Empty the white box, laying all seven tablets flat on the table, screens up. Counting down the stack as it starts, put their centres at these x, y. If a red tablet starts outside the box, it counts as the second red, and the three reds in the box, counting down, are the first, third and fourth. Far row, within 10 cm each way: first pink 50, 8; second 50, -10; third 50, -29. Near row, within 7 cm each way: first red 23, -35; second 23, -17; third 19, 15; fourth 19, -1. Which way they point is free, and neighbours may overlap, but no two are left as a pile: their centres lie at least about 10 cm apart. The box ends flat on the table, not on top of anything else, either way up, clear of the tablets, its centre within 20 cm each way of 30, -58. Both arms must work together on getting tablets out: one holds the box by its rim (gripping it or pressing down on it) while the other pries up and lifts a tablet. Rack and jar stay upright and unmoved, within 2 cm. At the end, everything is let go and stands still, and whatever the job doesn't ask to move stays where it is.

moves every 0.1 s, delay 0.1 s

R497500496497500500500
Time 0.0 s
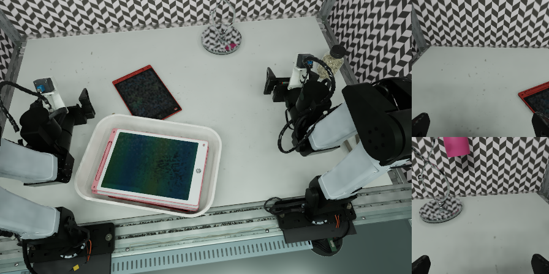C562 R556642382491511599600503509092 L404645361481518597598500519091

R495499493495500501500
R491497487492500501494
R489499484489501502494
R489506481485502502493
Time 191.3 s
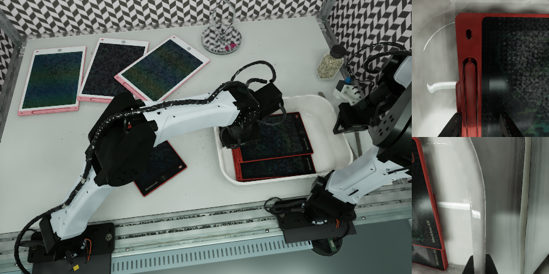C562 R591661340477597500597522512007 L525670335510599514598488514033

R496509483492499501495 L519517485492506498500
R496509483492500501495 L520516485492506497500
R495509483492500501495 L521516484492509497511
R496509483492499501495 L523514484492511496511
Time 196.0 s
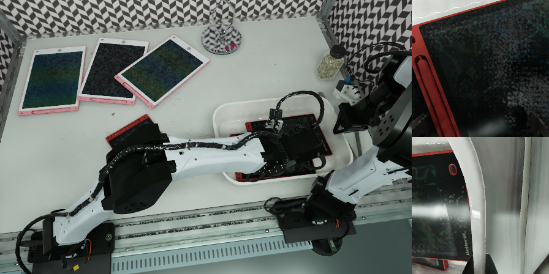C562 R591661340477597500597522512007 L543665328516583553598490486087

R495509483492499501495 L535443508500482461500
R496509483492499501495 L533443509498481459500
R495509483492500501495 L532444509497480459500
R495509483492500501495 L532446506497486460500
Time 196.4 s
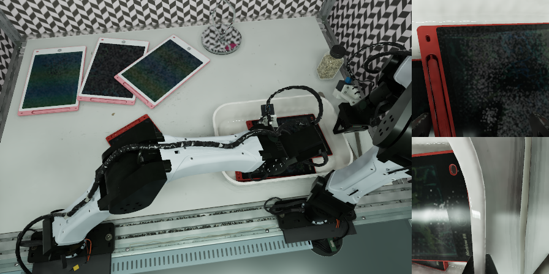C562 R591661340477597500597522512007 L543661330518581556597476503087

R496509483492500501495 L532447504498491462500
R495509483492499501495 L532447502499496463500
R495509483492499501495 L532447501500498463500
R496509483492499501495 L531447501500500464500
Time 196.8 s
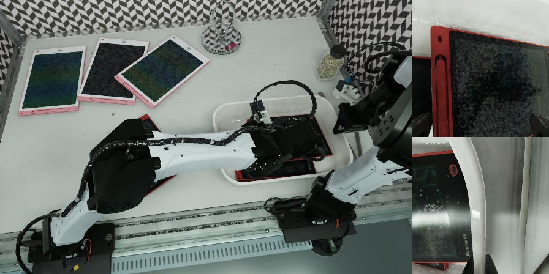C562 R591661340477597500597522512007 L543657331524578558591461515087

R495509483492499501495 L531448500499500465500
R496509483492499501495 L529450500498503464493
R495509483492500501495 L526452500496506463493
R495509483492500501495 L524453499496508462491
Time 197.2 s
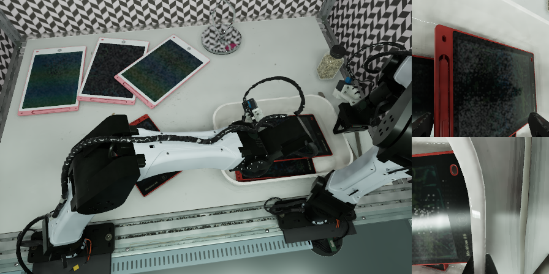C562 R591661340478597500597522512007 L542654331534575557584448518083

R495509483492500501495 L523452499496510462495
R495509483492499501495 L520454499497510463492
R495509483492499501495 L516457499497511466494
R495509483492499501495 L512461499497511468492
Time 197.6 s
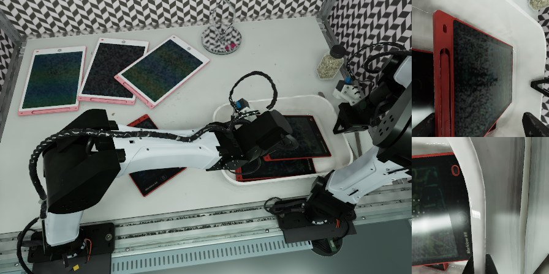C562 R591661340478597500597522512007 L543652330556567549569430517071

R496509483492499501495 L508463500497511470495
R495509483492500501495 L505465500498510471493
R495509483492500501495 L503465500499510472495
R495509483492499501495 L508474501499513476486
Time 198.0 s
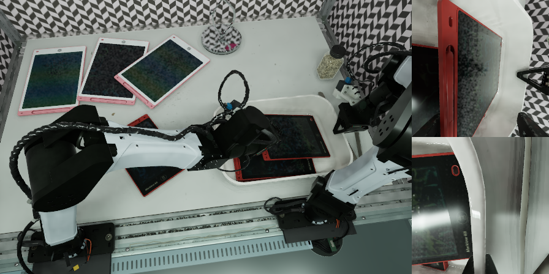C562 R591661340477597500597522512007 L541653331570558541557420518063

R496509483492499501495 L513482503498515480488
R495509483492499501495 L518490505498517482483
R495509483492500501495 L520503504497519485488
R496509483492500501495 L515505500499518489480
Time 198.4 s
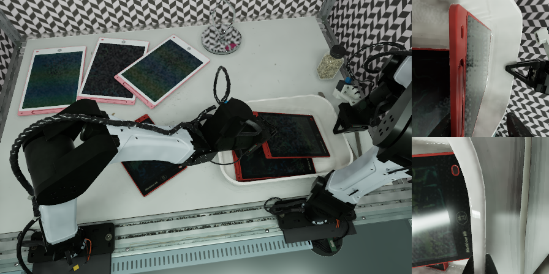C562 R591661340478597500597522512007 L543653332580552531549414517043

R495509483492499501495 L512493499502516488486
R495509483492499501495 L510478498505514487480
R495509483492499501495 L509473498507513486486
R495509483492499501495 L507479499507512487479
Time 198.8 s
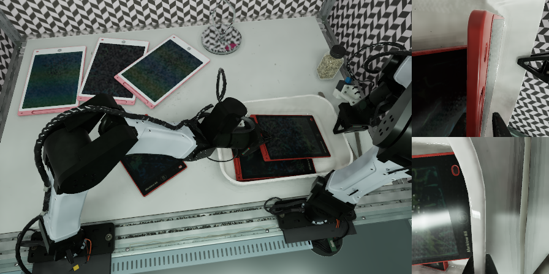C562 R591661340478597500597522512007 L544658332585549518547413515013

R495509483492499501495 L504485499506512489486
R495509483492499501495 L501495498503509493494
R495509483492499501495 L498503496501506497500
R495509483492499501495 L498484495502505496500
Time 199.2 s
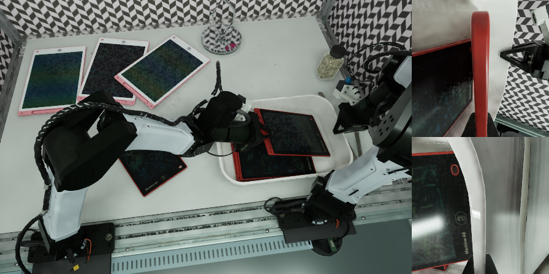C562 R592661340478597500597522512007 L545654334590541515540409509005

R495509483492499501495 L497465496504505495500
R495509483492499501495 L485447495504504494496
R495509483492499501495 L475429493504505493496
R495509483492499501495 L467415494505504490496
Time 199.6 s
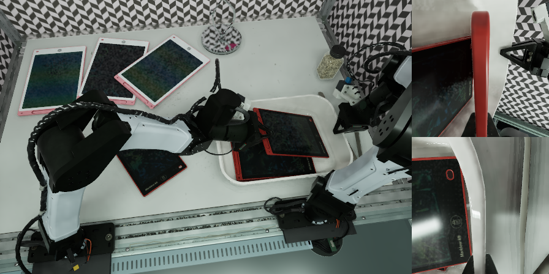C562 R592661340478597500597522512007 L543651333589543513542410510005

R495509483492499501495 L477429496506504490496
R495509483492499501495 L476435494506504491496
R495509483492499501495 L485461492504505494496
R495509483492499501495 L489475492503505496496
